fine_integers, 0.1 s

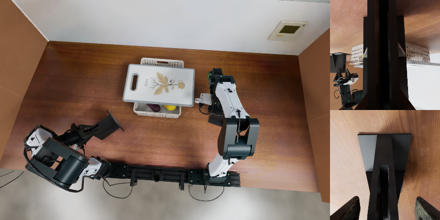R 322 -280 108, -9 -30 -95, 95 -30 1, 54. L 171 303 137, 54 -63 -56, 75 66 -3, 21. Camera 6 -33 945, 33 2 -94, 7 -100 0
32237,-28012,10826,23597,17218,-3748,5401,17148,30318,13737,8965,20243,-5097,2055

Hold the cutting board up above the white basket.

31528,-28288,10026,23432,17301,-4102,5402,17133,30296,13745,8982,20248,-5100,0
